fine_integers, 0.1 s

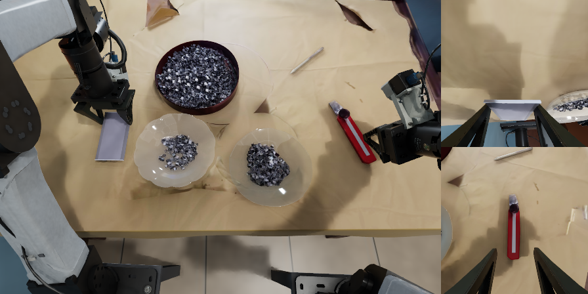R 304 -306 85, 52 16 -84, 37 -93 5, 59. L 342 267 40, -27 -4 -96, 0 -100 4, 66. Camera 59 1 549, 40 3 -92, 4 -100 -2
30352,-30640,8499,-28984,-5771,-8766,5888,34201,26652,4009,30728,-82,-4275,6603

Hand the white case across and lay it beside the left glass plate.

29605,-30617,6660,-28832,-5294,-8179,5864,32675,27264,1652,30884,-361,-5573,6031
